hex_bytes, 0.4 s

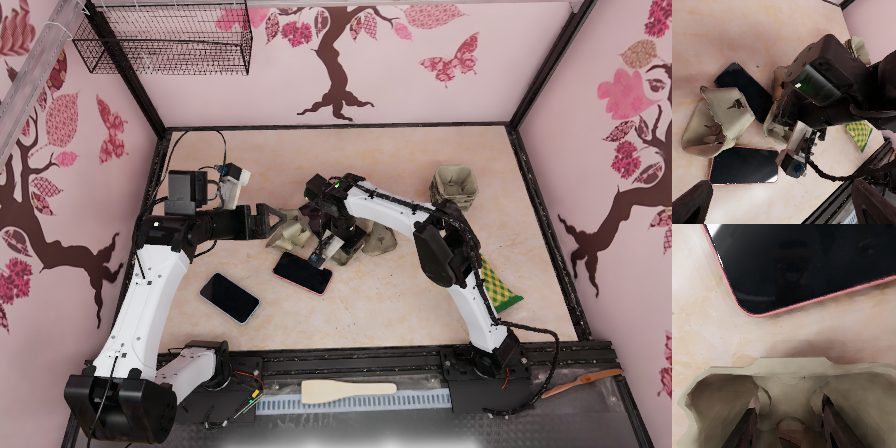R 21 885 428, 0 100 -4, -76 3 65, 43. L -148 679 390, 62 64 45, 78 -56 -28, 92. Camera 917, 0 87 49, 100 0 0

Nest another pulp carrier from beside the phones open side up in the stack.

7FB8037FE7FE7FC7F44CD80080080080080080000E
